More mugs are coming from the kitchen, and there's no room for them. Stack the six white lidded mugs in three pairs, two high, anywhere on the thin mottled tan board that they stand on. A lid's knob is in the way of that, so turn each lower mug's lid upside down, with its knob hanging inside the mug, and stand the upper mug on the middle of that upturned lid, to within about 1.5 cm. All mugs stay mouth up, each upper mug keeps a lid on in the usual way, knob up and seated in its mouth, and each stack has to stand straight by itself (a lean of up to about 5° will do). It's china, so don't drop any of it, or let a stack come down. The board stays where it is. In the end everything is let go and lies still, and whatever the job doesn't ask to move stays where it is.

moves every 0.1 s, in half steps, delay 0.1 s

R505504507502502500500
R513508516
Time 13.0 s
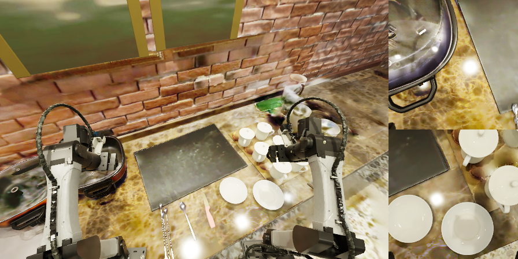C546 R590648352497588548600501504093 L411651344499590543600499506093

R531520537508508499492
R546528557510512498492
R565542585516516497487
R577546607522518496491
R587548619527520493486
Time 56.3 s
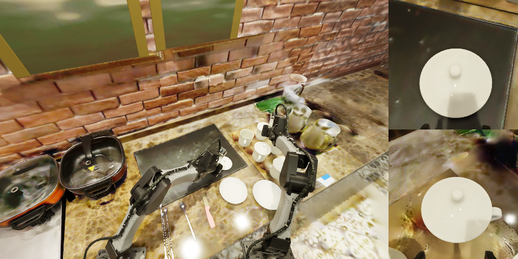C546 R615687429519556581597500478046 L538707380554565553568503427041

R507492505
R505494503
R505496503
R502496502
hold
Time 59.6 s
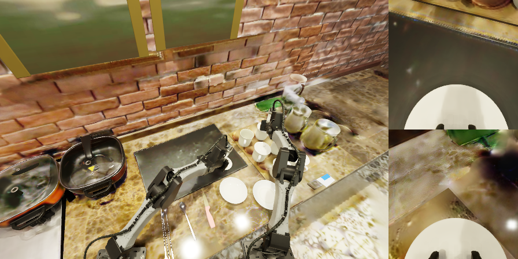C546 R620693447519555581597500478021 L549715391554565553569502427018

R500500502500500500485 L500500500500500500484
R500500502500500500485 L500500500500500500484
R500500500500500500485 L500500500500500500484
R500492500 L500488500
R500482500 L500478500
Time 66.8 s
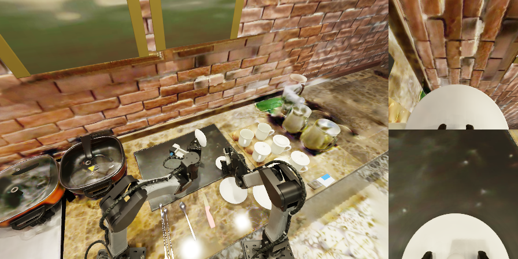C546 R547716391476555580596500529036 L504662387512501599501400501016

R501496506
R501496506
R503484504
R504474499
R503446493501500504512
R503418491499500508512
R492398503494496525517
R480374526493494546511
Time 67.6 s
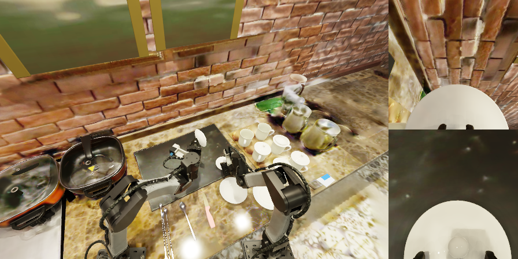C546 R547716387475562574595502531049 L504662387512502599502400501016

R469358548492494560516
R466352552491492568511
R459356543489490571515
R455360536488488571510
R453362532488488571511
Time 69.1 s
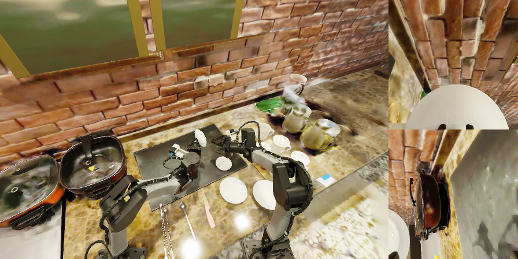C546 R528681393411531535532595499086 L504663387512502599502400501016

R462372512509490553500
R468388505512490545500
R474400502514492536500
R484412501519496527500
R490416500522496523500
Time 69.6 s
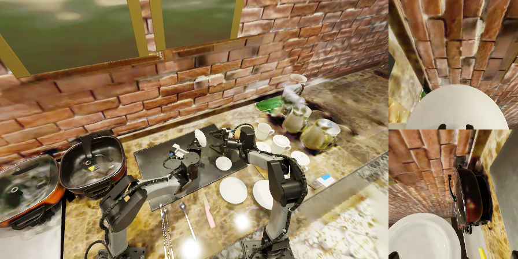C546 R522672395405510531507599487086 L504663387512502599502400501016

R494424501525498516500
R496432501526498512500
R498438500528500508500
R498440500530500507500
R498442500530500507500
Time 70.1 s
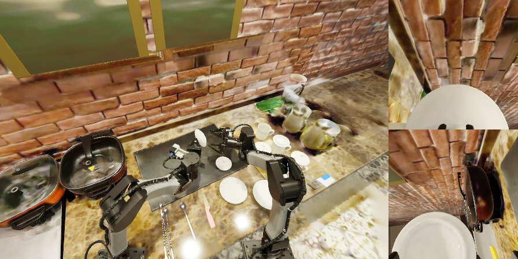C546 R521669395405506530501599485086 L504663387512502599502400501016

R498442500529500505500
R500448500527500506500
R500454500523500504500
R500458500521500505500
R500464500517500503500
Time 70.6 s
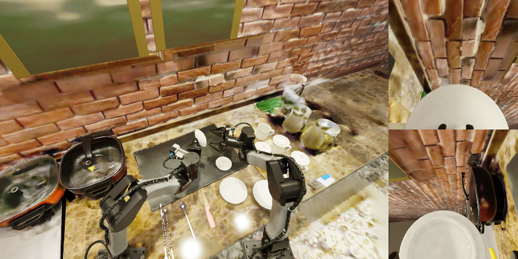C546 R521666395405502530500600491086 L504663387512502599502400501016

R500472500512500502500
R500478500506500501500
R500482500
R500486498
R500490498
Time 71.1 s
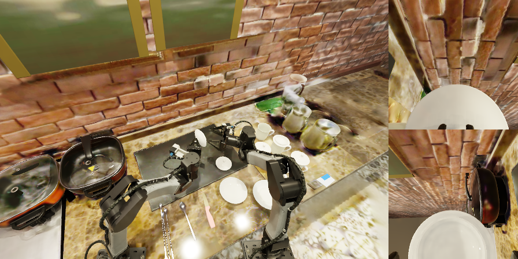C546 R521663395405500530499600497086 L504663387512502599502400501016

R500494498
hold
hold
R500504500
R500506500
hold
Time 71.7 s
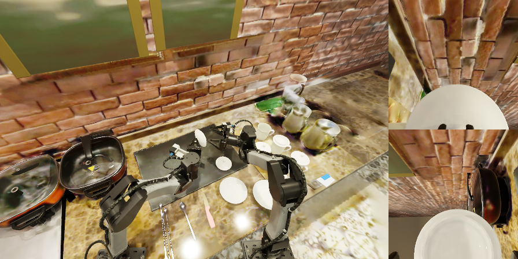C546 R521662395405499530498600498086 L504663387512502599502400501016

hold
hold
R491504497
R483504497
R466504491
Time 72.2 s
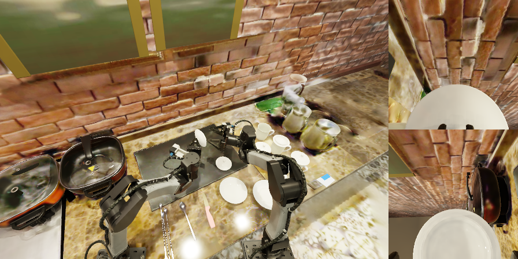C546 R520662394404499530498600497086 L504663387512502599502400502016

R456504489
R458504493
R467504495
R480504501500508500500
R487504504500508500500
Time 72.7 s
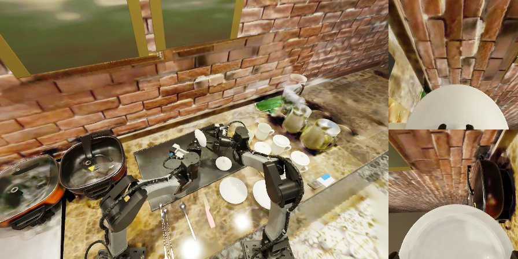C546 R511662391404499527499600497086 L503663387511502599502400502016

R492504503500506500493
R494506501500504500493
R498506498
R497506496
R497506496
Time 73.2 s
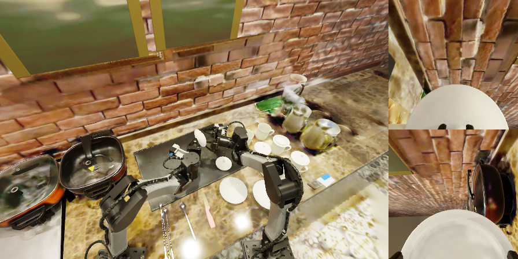C546 R510662392404499529498600497080 L503663387511502599502400502016

R497506496
R497506496
R499506496
R499504496
R499502496
hold
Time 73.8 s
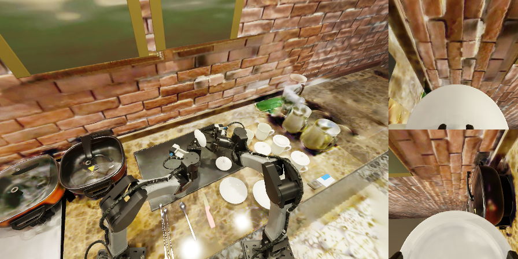C546 R510663392405499531498600497080 L503663387511502599502400502016

hold
hold
hold
R500500498502498500481
R500500498502498500480
R500498498502498500489
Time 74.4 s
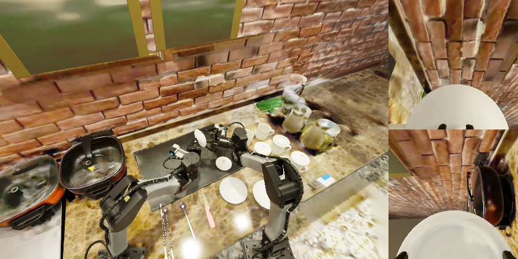C546 R510663392405500531498600497072 L503663387511502599502400502016

R498498498502498500489
R498498498502498500489
L500500500500502500520
L500498500500502500520
L500498500500502500517
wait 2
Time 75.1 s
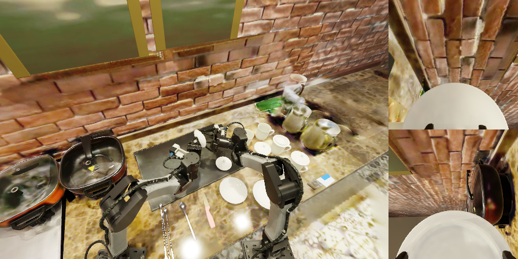C546 R510663392405500530499600498072 L504662387512501599502400501035

hold
R512500508 L492502491
R518500513500502498490 L487502482
R534502521501504492490 L491508471502506510507
R547502529504508485490 L498508464503510520507
R563502536507512479490 L518512473508520533500
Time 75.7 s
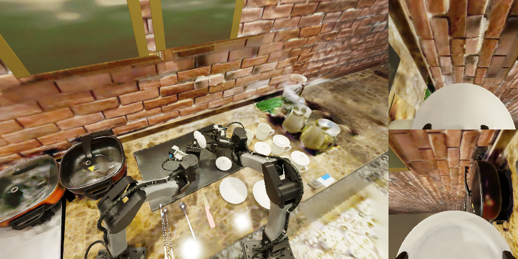C546 R510664391404502527501600497072 L503665384514503599505400503040

R573500538510516472490 L532514483510526545500
R577500534513516467490 L541520493511532553500
R576504532512516464490 L546530496512534559500
R580514531512516460490 L548544498511534563500
R587522534509518456490 L549556500509534565500
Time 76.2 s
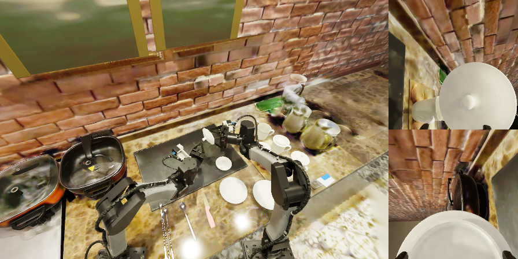C546 R522663397407515534517598504072 L510667380533504594529404494042

R597528536510520450490 L547566504509534567500
R606528537512522447490 L546566509508534570500
R616532539512524441490 L546560511510534569500
R624538540512524435490 L546558509510534569500
R631542541511524431490 L546562507510536569500
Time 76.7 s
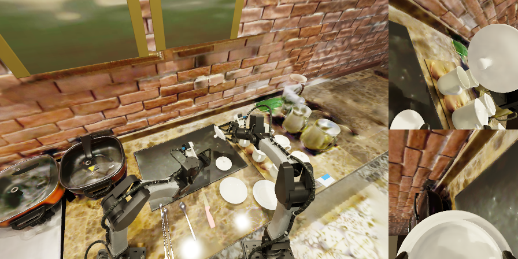C546 R539664404419535546545589511072 L520676379551514585557421478042

R635550542511526429490 L544570507508534570500
R637562544507526430490 L542574507508534572500
R639574546503526431490 L540574508508534572500
R644572547503528431490 L537574506508534572500
R646564547507528430490 L535576504508534572500
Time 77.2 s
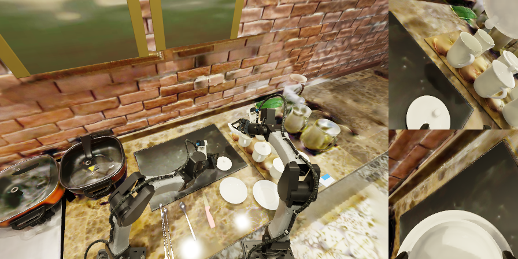C546 R560666412444555562577563513072 L530683379562530572574448458042

R641560545509528430490 L533584505506536572500
R635556546511528429490 L531592503506536572500
R612562540511528431490 L521604505506534570500
R591568536513526435490 L511612504505532568500
R567576525511526443490 L503606506504528562500
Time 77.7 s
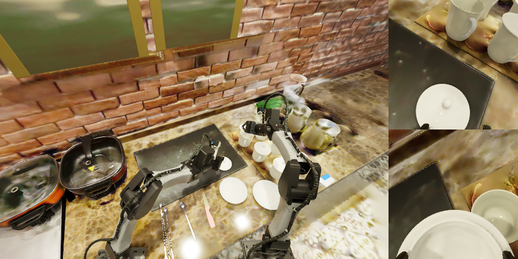C546 R580673418477565573596527506072 L538693381563549561576479439042

R550570518510524452490 L499594506503524554500
R534540519512518464490 L497570505503518540500
R532518519513516471490 L495554505503512530500
R533504517511514482490 L493540505502508522500
R533502513508514488490 L493530507503504516500
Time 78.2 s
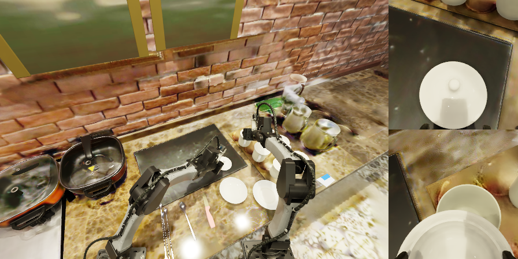C546 R584684419497565576600504501072 L539704381557562553570497428042

R528504510505512491490 L493524507502500512500
R523506506503510493490 L495522507499498508500
R521508505501510496490 L495522509499498508500
R521510503501508496490 L495522509499498508500
R516510501500508498490 L495520507501498506500
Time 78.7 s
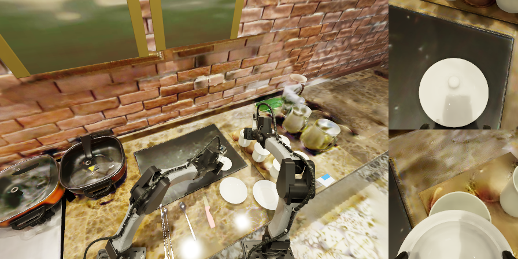C546 R586683420501563578600501498072 L539705381557564552568500427042

R514510502500506498490 L495516505
R511506502 L494506503
R506508501 L496502503
R502508500 L496502503
R502510500
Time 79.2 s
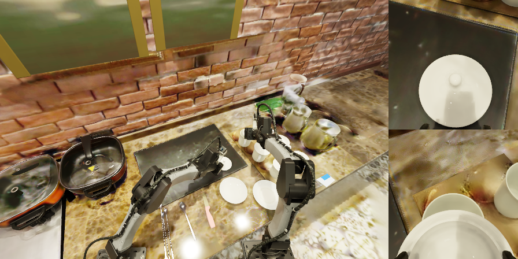C546 R587684420504562578600499496072 L539707381555565552568501427042

R500508500
R500506500
R498506500
R498506500
R498504500
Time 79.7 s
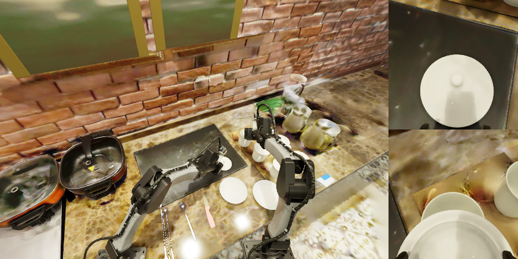C546 R587684420504563578600499496072 L539707381555565552568501427042

hold
hold
hold
hold
hold
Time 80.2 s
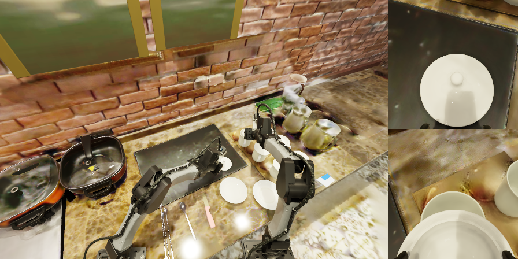C546 R587685420504563578600499496072 L539708381555565552568501427042

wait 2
R499502508 L507500505
R501504518 L512502508
R501510544 L526506524
R501506569 L541506538
R502512571 L548510543
R501524557 L541520538
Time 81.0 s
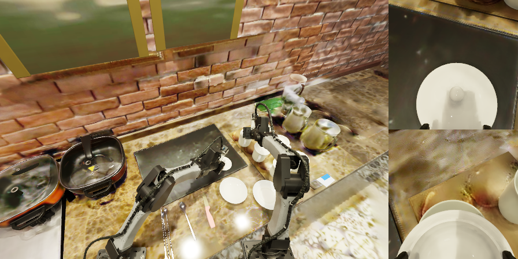C546 R587689427504564577600499496072 L543710385555564553568501427042

R501532530 L527528526
R501528520 L517530517
R501512516 L510524509
R502506514506500501490 L510512509
R501510508 L507502507
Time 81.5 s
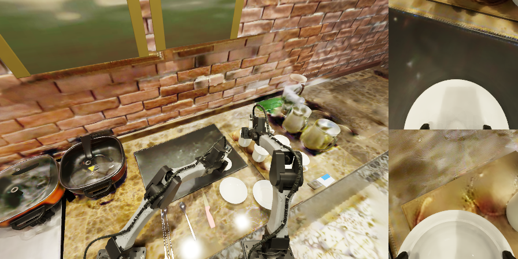C546 R588696432504564577600499496072 L548716390555565553568501427042

R501510504 L505494505
R498508500 L503494504
R498508500 L502494502
R500508500 L502494502
R500508500 L502494502
